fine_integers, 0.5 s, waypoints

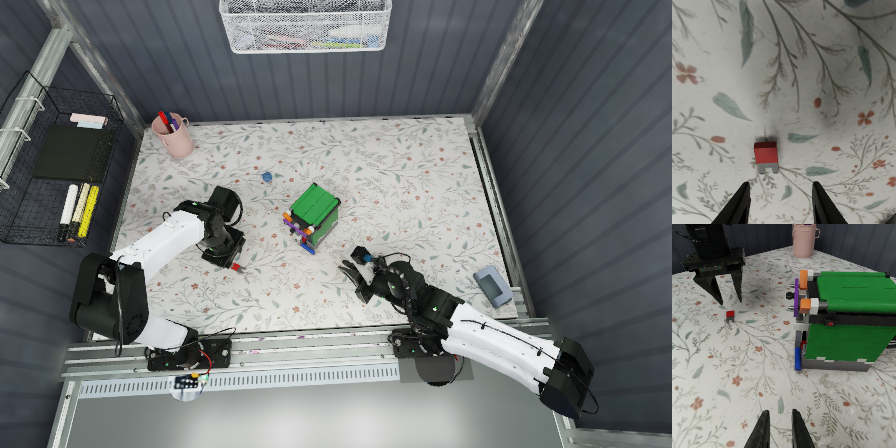R 165 -91 134, 57 74 -35, 79 -61 0, 15. L 238 205 52, 3 -5 -100, 89 -46 5, 40. Camera -146 -48 965, 46 -3 -89, -5 -100 0
16475,-9064,13417,-20055,-9887,-13901,1536,23841,20469,5160,26372,15984,-35,4019

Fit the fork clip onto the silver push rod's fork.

16463,-9064,13393,-20057,-9887,-13893,1570,22733,21066,4502,26618,16513,-407,3998
